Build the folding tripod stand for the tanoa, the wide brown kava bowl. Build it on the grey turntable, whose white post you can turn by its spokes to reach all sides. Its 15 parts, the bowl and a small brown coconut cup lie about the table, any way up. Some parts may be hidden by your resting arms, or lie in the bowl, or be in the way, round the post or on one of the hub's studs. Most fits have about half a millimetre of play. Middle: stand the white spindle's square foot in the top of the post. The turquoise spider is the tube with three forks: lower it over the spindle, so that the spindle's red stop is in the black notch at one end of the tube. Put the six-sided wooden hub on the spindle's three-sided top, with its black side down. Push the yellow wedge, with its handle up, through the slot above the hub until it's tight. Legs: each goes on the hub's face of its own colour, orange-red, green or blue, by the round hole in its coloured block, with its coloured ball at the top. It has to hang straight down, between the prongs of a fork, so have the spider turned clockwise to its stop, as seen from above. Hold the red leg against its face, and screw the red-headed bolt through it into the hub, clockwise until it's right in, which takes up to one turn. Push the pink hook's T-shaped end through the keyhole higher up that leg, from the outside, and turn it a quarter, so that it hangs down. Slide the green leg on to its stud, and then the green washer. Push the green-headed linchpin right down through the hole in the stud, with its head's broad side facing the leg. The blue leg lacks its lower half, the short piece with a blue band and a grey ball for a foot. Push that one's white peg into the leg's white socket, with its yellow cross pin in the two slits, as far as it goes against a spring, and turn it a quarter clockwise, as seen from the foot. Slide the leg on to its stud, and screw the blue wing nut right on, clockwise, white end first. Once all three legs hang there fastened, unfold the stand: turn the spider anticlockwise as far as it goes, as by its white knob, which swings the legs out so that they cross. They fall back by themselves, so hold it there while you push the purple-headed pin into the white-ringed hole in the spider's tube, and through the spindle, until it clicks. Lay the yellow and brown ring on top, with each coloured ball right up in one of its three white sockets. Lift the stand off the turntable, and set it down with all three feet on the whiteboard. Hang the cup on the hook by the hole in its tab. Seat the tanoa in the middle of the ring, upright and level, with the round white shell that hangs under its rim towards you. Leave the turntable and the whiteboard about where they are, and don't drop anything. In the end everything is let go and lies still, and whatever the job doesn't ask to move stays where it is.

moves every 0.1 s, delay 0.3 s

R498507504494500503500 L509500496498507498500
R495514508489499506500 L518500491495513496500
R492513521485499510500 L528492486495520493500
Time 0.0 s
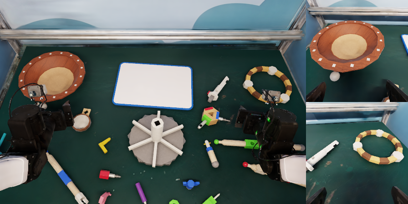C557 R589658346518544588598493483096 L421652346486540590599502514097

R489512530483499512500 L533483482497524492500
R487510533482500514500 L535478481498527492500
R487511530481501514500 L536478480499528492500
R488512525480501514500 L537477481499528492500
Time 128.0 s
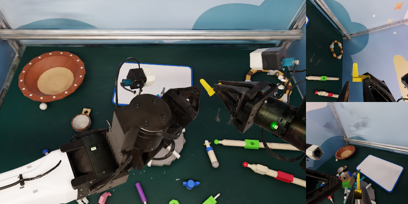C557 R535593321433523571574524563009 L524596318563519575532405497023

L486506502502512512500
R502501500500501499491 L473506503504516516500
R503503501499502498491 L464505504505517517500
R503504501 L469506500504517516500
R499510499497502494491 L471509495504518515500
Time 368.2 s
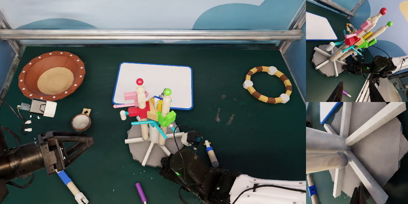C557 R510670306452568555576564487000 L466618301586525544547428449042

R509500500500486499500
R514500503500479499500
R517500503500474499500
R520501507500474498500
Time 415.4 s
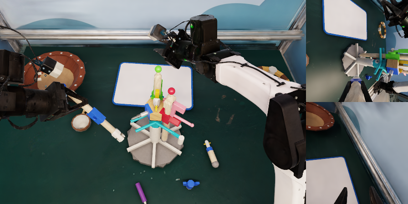C557 R506629388434542562542454578031 L456626330568562539569428495018

R526532464471515496500
R527530462471516495500
R528530459471516495500
R529529458472516494512
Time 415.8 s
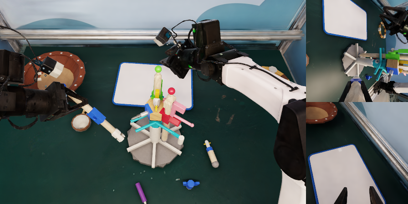C557 R512635379440558556552474582031 L456626330568562539569428495018

R530530455472516494512
R523524466479513494507
R524523466480513493500
R525522464479513493500
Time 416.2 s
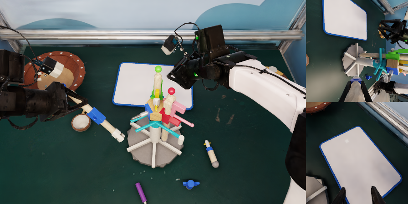C557 R518640368449572547562493578040 L456626330568562539569428495018

R522520467482511493500
R524519463481512493500
R526520460480513492500
R524519464482511492500
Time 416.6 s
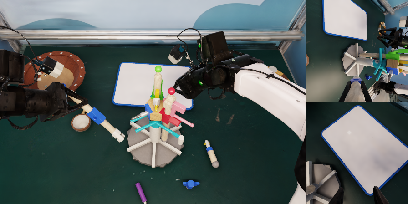C557 R524645358456581539571504571043 L456626330568562539569428495018

R525519461482512491500
R527519458481512491500
R525518460482511491500
R526516459482511490500
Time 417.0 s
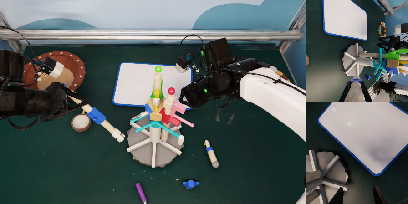C557 R529648349462587531578512562043 L456626330568562539569428495018

R528517457481512489500
R527516458482511490500
R528516455482512489500
R529516453482512488500
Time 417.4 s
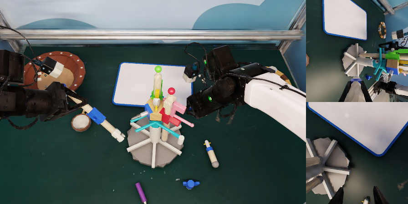C557 R534651340469592523585516551043 L456626330568562539569428495018

R527514457483511489500
R526514458483510489500
R525513460485509489500
R524512463486508489500
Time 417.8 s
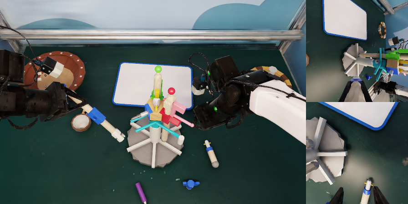C557 R540654329477596513591517539043 L456626330568562539569428495018

R522511466487506490500
R519509471489505491500
R517510473490503492500
R516509475491502492500
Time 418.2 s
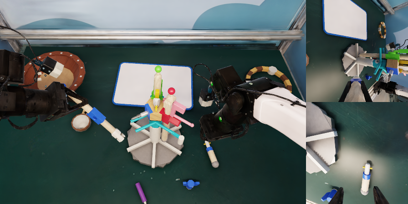C557 R545656320483598505595515529043 L456626330568562539569428495018

R514509479491502492500
R513509481492502493500
R512510482492501493500
R512511481492501493500
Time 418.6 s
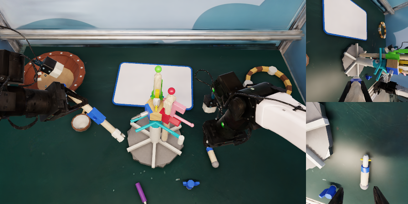C557 R547658315485599502596514525043 L456626330568562539569428495018

R512510484493501493500
R511507486494500494500
R510505489495500494500
R509503490495499495500
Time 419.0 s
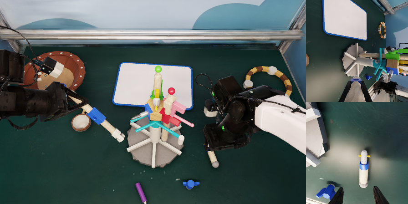C557 R548660313487599499597513522043 L456626330568562539569428495018

R509503490495499495500
R509503490495499495500
R509503490495499495500
R508503491496499495500
R506503492496499496500
R504502494497499497500
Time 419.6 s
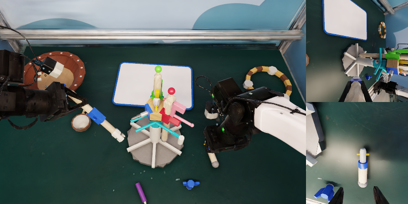C557 R549661312488599498597512521043 L456626330568562539569428495018

R502502496
R500502498
hold
R499502501
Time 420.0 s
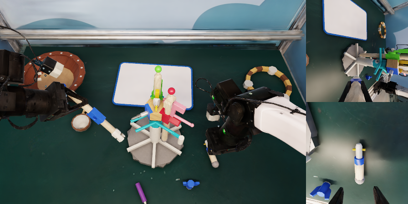C557 R551661310491600495597509521043 L456626330568562539569428495018

R500502501
hold
hold
hold
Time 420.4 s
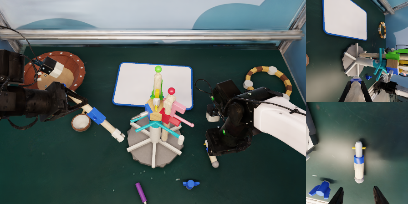C557 R551661309492600494597509522043 L456626330568562539569428495018

hold
R497508505501500504500
R495516508503500508500
R496516508503500507500
R497517505501500506500
R497514506501501506500
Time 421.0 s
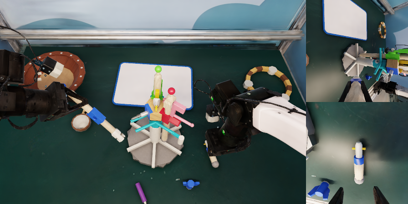C557 R551662310492599494597509523043 L456626330568562539569428495018

R497514503501501505500
R497513501500501504500
R496511501500501503500
R495510501500501503500
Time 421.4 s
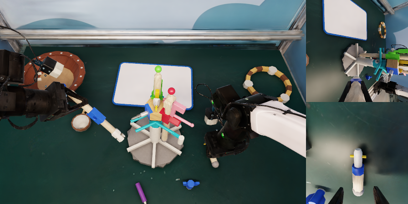C557 R551668310489599494597512523043 L456626330568562539569428495018

R495509500500501503500
R496509499
R496508499
R496507499
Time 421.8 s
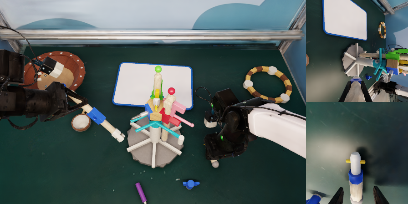C557 R551672310489599493597513523043 L456626330568562539569428495018

R496505500
R495503500
R496502500
R496502499
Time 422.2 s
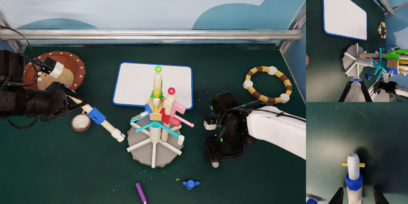C557 R551674309489599493597513522043 L456626330568562539569428495018

R496502499
R496502499
R496502499
R496502499
R496502499
R496502499
R496502499
R496502499
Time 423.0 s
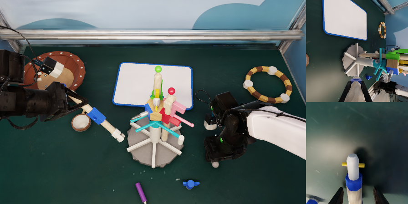C557 R551674309488599493597513522043 L456626330568562539569428495018

R496502499
R496502499499499502460
R496502499499499502460
R497501499499500502477
R498501499499500501482
R498501498499500501482
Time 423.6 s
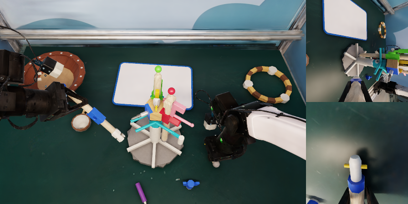C557 R551674309488599493597514521020 L456626330568562539569428495018

R499501498499500500482
hold
hold
hold
